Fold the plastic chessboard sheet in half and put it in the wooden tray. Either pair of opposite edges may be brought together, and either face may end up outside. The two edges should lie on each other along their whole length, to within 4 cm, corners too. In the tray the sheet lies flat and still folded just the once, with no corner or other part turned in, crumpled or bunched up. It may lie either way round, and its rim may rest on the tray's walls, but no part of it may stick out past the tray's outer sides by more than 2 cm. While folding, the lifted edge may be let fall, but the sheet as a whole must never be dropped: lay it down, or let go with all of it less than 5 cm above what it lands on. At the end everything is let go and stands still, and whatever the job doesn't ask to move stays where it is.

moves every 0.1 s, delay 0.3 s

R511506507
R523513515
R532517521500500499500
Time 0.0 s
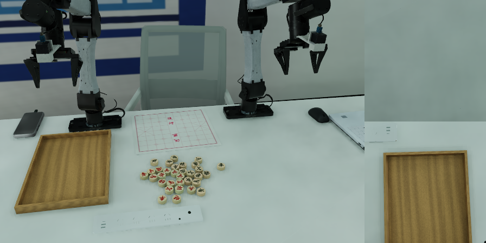C532 R415604454505587451401500489095 L591606481507588453401499483095

R522508515498502499500
R520506512496504499491
R522509511496505499491
R529515515497504499495
R521509510497505498500
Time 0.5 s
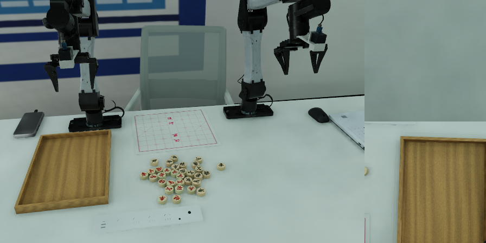C532 R425610462508589454401501484093 L591606481507588453401499483095

R519508509496507498495
R521509510497507498495
R528514515497505498500
R520509510497506498500
R519509509496508498495
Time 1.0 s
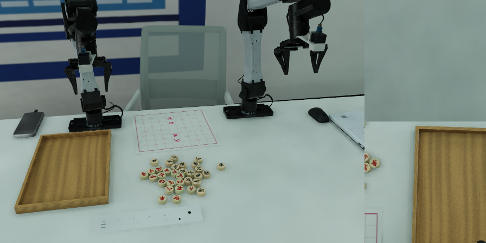C532 R437617470509589455402500482082 L591606481507588453401499483095

R522509509496508497495
R528513514496507497500
R520509509497507497500
R520509508497508497495
R523511509497508498495
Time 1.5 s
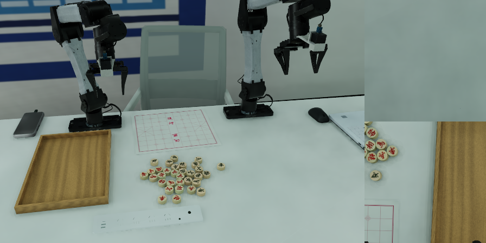C532 R449623478510589456402501479077 L591606481507588453401499483095

R530516514497506499500
R523513509497506498500
R522512508497508497495
R524512509497508497495
R531515514497506498500
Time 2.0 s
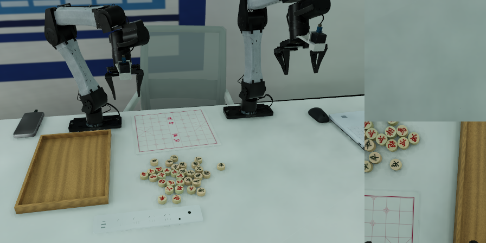C532 R458629485511589456402501479073 L591606481507588453401499483095

R524513510497505498500
R523512509497506498500
R525512510497506497500
R531516513497505498500
R525512510497504498500
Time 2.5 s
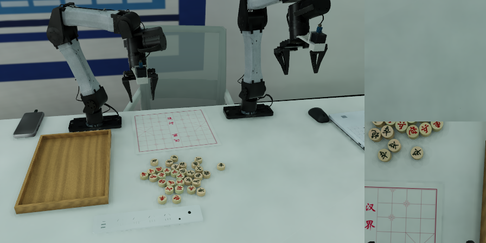C532 R469635491511589457402503480068 L591606481507588453401499483094

R525511509497505497491
R527511511497504497491
R533514515497503497495
R528509511497503497500
R530506510497504495495
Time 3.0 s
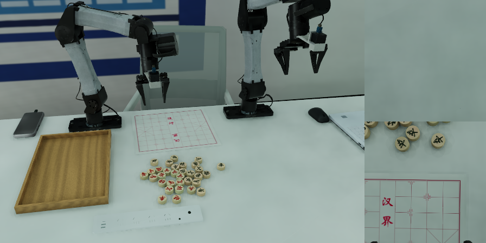C532 R479642498511590457402503482060 L591606481507588453401499483094

R533504511496504495495
R538508515496503495500
R531507512497502496500
R529508510497503496495
R532507511497503496495
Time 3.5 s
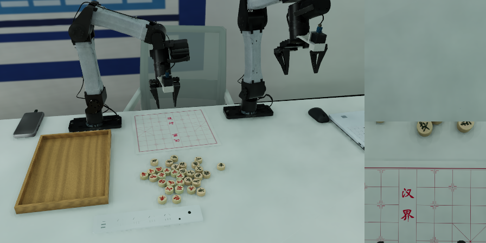C532 R491649506511590457402503481055 L591606481507588453401499483094

R538511516497502496500
R530509513497501497500
R528510512497502497495
R530510512497502497495
R536513515497502497500
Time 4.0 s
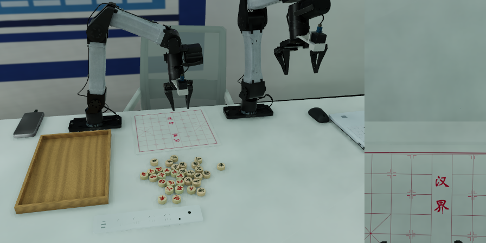C532 R503656513513590457402505481051 L591606481507588453401499483094

R527511512497502498500
R525512511497502498500
R527512511497502498500
R530515513497501498500
R523513511497501499500
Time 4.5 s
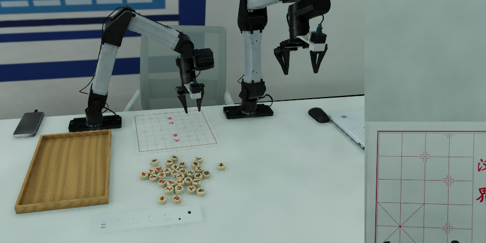C532 R512662519514590458402506481046 L591606481507588453401499483094

R518513507497502500500
R516509505497502499500
R515509504496502499500
R511510504496501500500
R510508503496501500500
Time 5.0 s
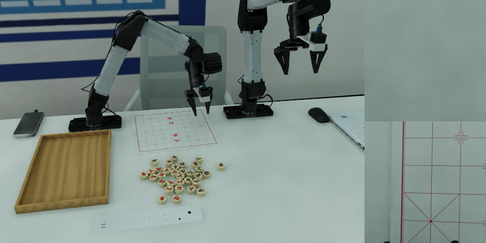C532 R521668524516590458402508481046 L591606481507588453401499483094

R509506501496501500500
R509505500496501500500
R509505500496501500500
R508505500496501500500
R507505500496501500500
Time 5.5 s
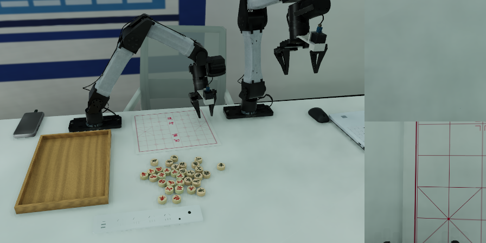C532 R525672527515590458402508481046 L591606481507588453401499483094

R505503499496501500500
R504501498496501500500
R503500497496501500500
R502499496496501500500
R502500496496501500500
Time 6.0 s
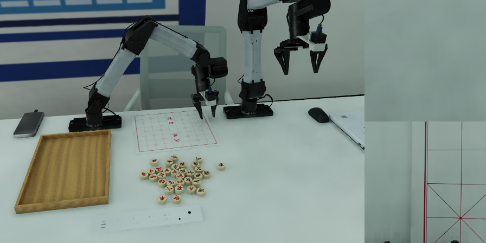C532 R527673528515590458402508482046 L591606481507588453401499483094

R502500496496501501500
R501500497497501501500
hold
R497500498
R497500499
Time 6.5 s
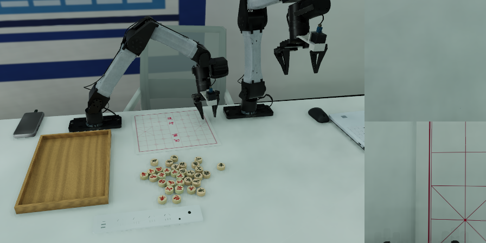C532 R529673528516589456402509482046 L591606481507588453401499483094

hold
hold
hold
hold
hold
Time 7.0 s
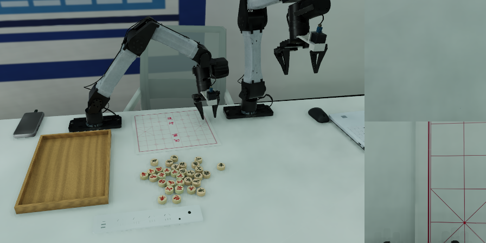C532 R528673527515588455402508482046 L591606481507588453401499483094

R502501498
R504502496
R505502495
R505503494
R506502493
R506502492
R508502491
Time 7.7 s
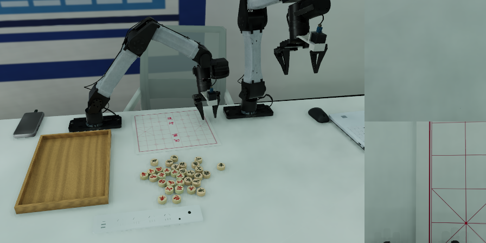C532 R528674527515588455402507482046 L591606481507588453401499483094

R508503491500500499500
R507503493
R505505494
R505507495
R504506495
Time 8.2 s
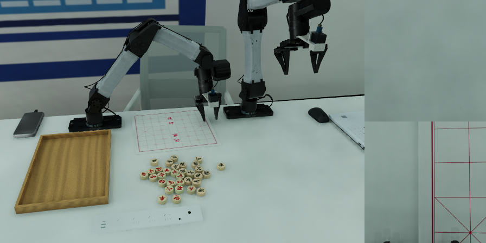C532 R529675525514588455402507483046 L591606481507588453401499483094

R503509495
R502510495
R500510495
R499512495
R498513495
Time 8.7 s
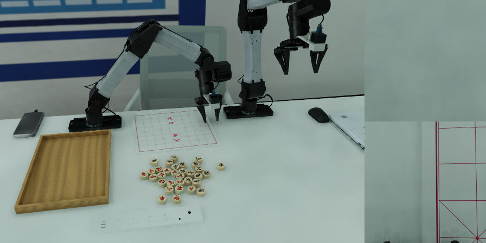C532 R530676525515588455402508483046 L591606481507588453401499483094

R497513494
R497514494
R496516494
R500500500500500500500
hold
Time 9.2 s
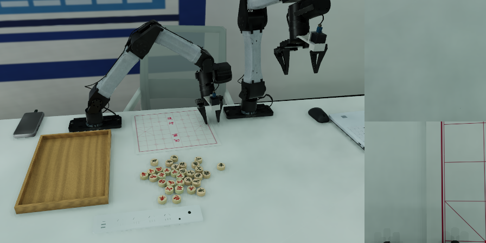C532 R531678525516588455402509483046 L591606481507588453401499483094

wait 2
R501499499
R501496499
R501497500500500500460
R501499500500500500460
R500499500500500500474
R499501499500500500492
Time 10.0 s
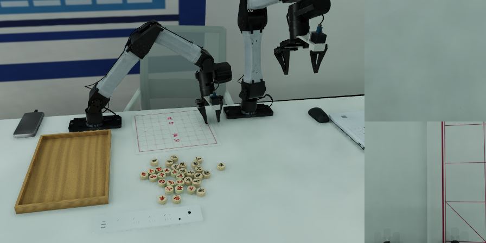C532 R531677525516588455402509483036 L591606481507588453401499483094

R499501500500500500493
R499501500500500500493
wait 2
R493486498500500502493
R486472497501499503493
R475455495501499503493
R468439494
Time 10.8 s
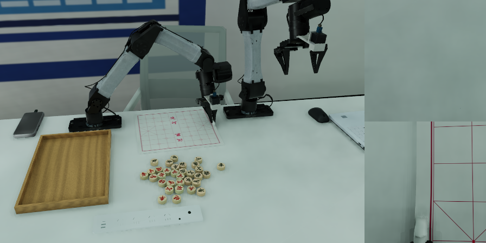C532 R532677525516588455402509483008 L591606481507588453401499483094

R458429492501500500493
R450432491
R446439490500500504493
R444443490500499506493
R445445491500499506493
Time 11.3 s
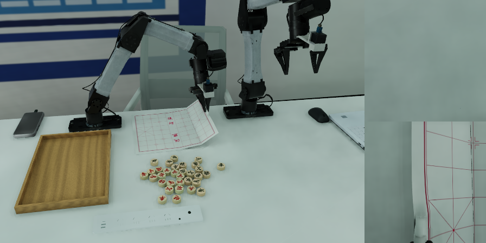C532 R522658523516588455402509483008 L591606481507588453401499483094

R444447491500500506493
R443461491500500506493
R443475491500500505493
R453488493500500505493
R455500493500500504493
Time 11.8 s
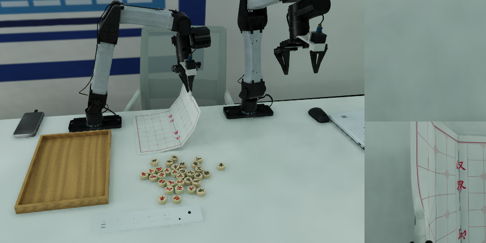C532 R505638520514588454402506483008 L591606481507588453401499483094

R457507494
R462509494
R468512496502500499493
R473519497
R472526497502500499493
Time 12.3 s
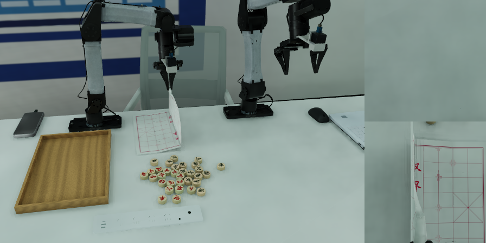C532 R486638516507588453401499483008 L591606481507588453401499483094

R473530498
R476530499502500497493
R476533499502500497493
R485522501502500496493
R487523501502500496493
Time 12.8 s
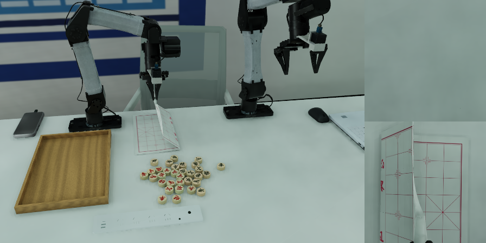C532 R475648514505588452401496483008 L591606481507588453401499483094

R487526501502500496493
R481532499502500497493
R485526500502500497493
R491522501503500495493
R496518502503500494493
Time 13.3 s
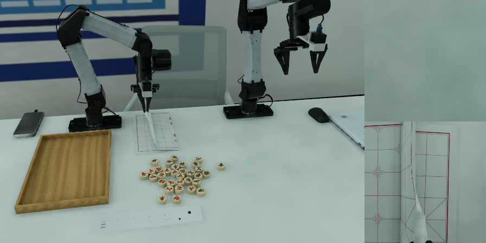C532 R466659513504588452402495483008 L591606481507588453401499483094

R494517502503500495493
R495515502502500496493
R496513502502500497493
R496511503502500497493
R496509502502500497493
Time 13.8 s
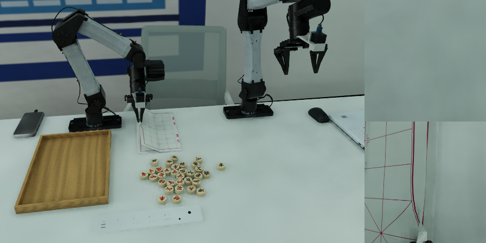C532 R462668512505588452401496483008 L591606481507588453401499483094

R496509502502500498493
R495508502
R495508502
R495506502502500499537
R496504502502500499537
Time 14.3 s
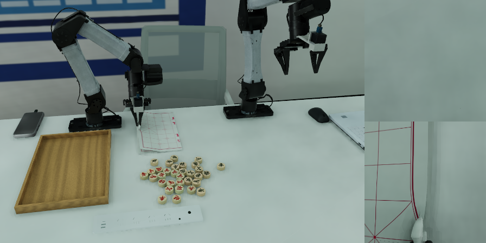C532 R460672512506588453401498483008 L591606481507588453401499483094

R496502502502500499526
R497502502
R497502502
R497501502
R497501502
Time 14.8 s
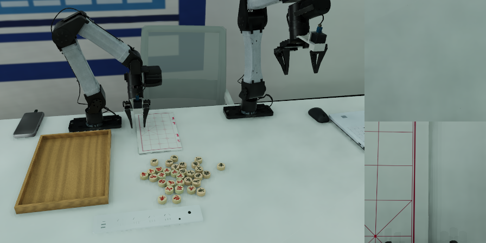C532 R460674512507588453401499483044 L591606481507588453401499483094

R498501502
R498501501
hold
hold
hold
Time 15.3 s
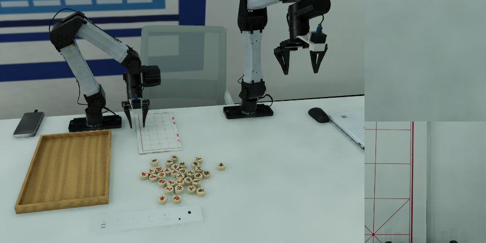C532 R459674512507588454401500483044 L591606481507588453401499483094

hold
hold
hold
hold
hold
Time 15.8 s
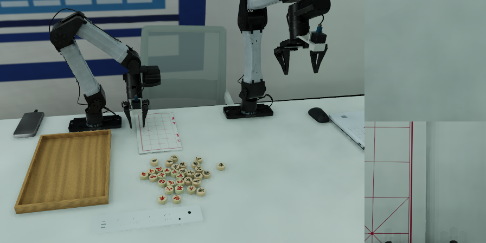C532 R459674512507589454401500483044 L591606481507588453401499483094

R500503500
R500506500
R501507500
R502508500
R503509501
R503508500
R503509500
R504509501
R503509501
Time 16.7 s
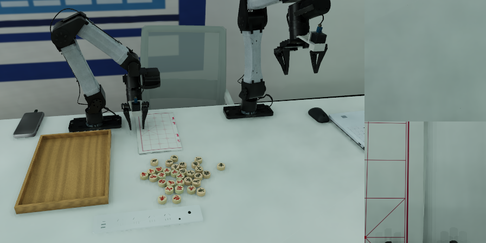C532 R459676512507589454401499483044 L591606481507588453401499483094

R500500500
R500500500
hold
hold
R501499501
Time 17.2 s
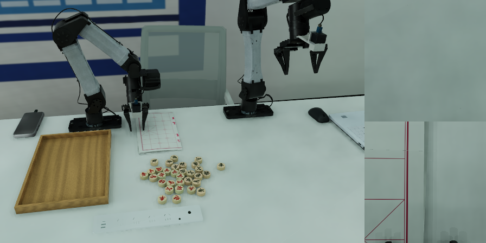C532 R459677512507588454401499483044 L591606481507588453401499483094

R501497501
R501497500500500500460
R501497500500500500460
R501497500500500500477
R501497500500500500492
R501497500500500500492
R501498500500500500492
R507484501
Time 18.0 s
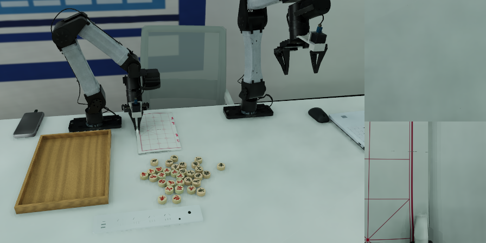C532 R459677512508588454401500483009 L591606481507588453401499483094

R512471502
R516455503
R514447502
R507445501
R502445499499500504492
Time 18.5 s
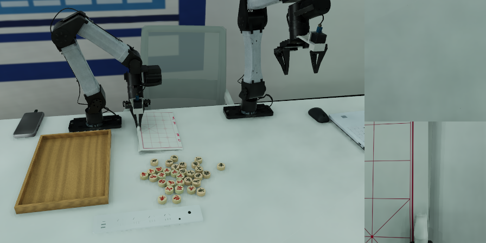C532 R461672513508589454401501483009 L591606481507588453401499483094

R499447499499500505492
R497448498499500505492
R494467498499500506492
R492486497498500507492
R491501497498500507492
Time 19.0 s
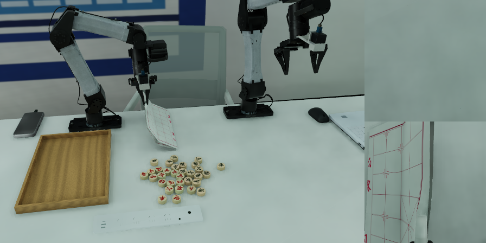C532 R469646514513589455402506483009 L591606481507588453401499483094

R495503498499500505492
R499502498
R500502499
R501502499
hold
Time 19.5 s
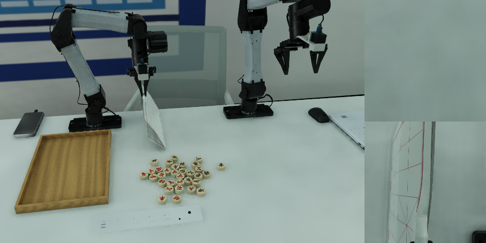C532 R467642514508589454401501483009 L591606481507588453401499483094

hold
hold
hold
hold
hold
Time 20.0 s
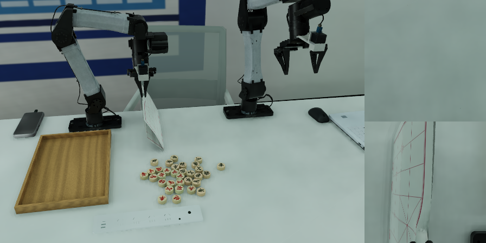C532 R467643514507589454401500483009 L591606481507588453401499483094

hold
hold
hold
hold
hold
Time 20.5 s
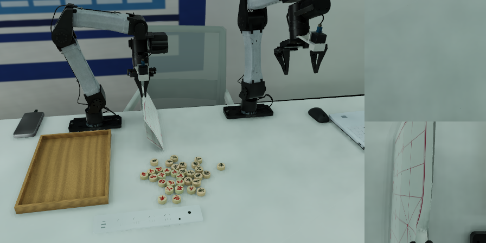C532 R467643514507589454401499483009 L591606481507588453401499483094

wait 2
R500489497
R500479494
R501474483
R500476473
R496485462499499502492
R495489459499497502492
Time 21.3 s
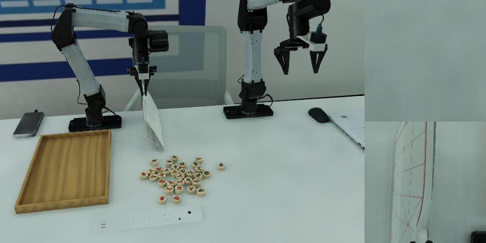C532 R468638512509589455401502485008 L591606481507588453401499483094

R499491470499495500492
R501493471499494499492
R502495468499494498492
R502495468500495497492
R499496466499495497492
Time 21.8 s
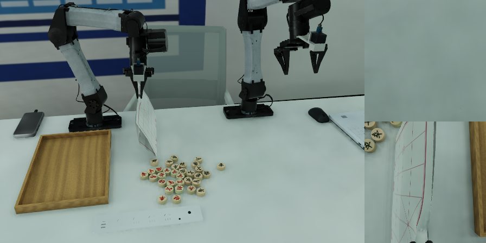C532 R465636497502589454401497488008 L591606481507588453401499483094

R498498465499494498492
R497499467499494498492
R493501467499494498492
R491503467499493497492
R491504470499494497492
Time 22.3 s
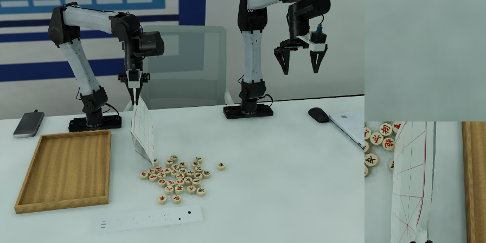C532 R462635483502589454401497490008 L591606481507588453401499483094

R487505473498494497492
R484507475498493496492
R485506480498494496492
R481506483497494496492
R480506484497493496492
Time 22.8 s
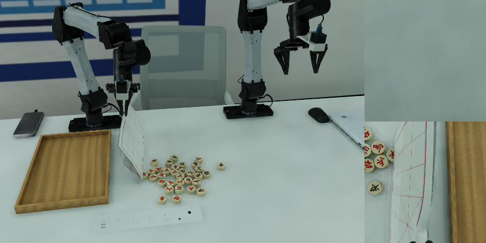C532 R453639470501590456401496490009 L591606481507588453401499483094

R482505487497494496492
R478502488496494496492
R476500490496493496492
R477500491496494496492
R475501491496494497492
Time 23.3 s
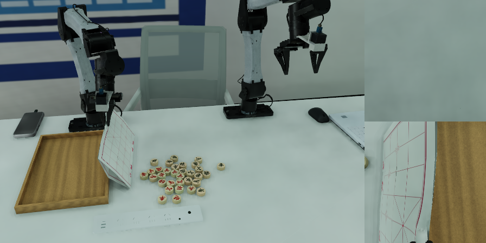C532 R441643465501590457401497490009 L591606481507588453401499483094

R475505491496492497492
R474506491496493497492
R473509490496493498492
R475510488495491498492
R475512487494492498492
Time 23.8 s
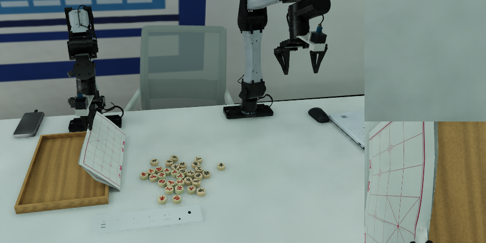C532 R425646463501591458400498492009 L591606481507588453401499483094

R475516486494492498492
R476520485494492498492
R476522484494492498492
R477524484494492498492
R479524483493492499492
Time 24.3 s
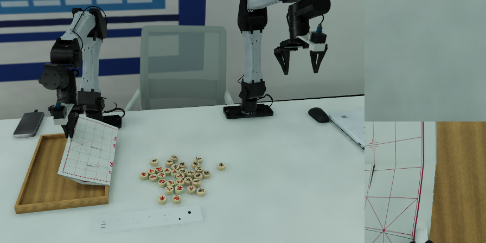C532 R411654462502591459400499492009 L591606481507588453401499483094

R481523483492492499492
R488516484492493500492
R491512484492494500492
R494510485492494500492
R494511487493496499492
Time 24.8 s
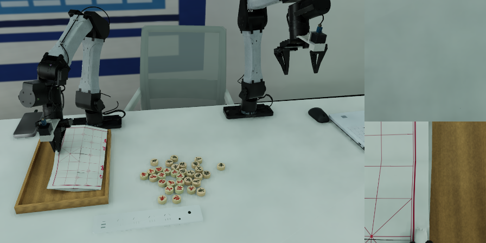C532 R401665461505592461400501490009 L591606481507588453401499483094

R495511490494497499492
R497507490494497499492
R498505490494497499492
R499505490494497499492
R499506491495497498492
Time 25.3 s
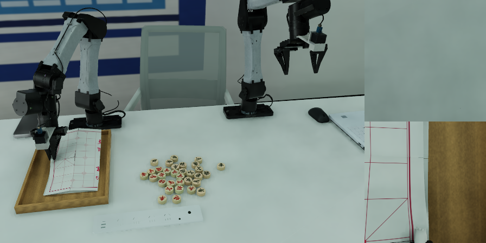C532 R397671459505591459401500487009 L591606481507588453401499483094

R499506493496498498492
R500504493496498498492
R502502494496498499492
R503500494496498499492
R504500495496498499492
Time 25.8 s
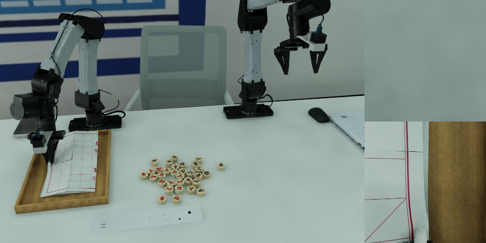C532 R395673458506591458401500487009 L591606481507588453401499483094

R504500495496498498492
R504500496497498498492
R504499496497499498492
R502499497
R502500499
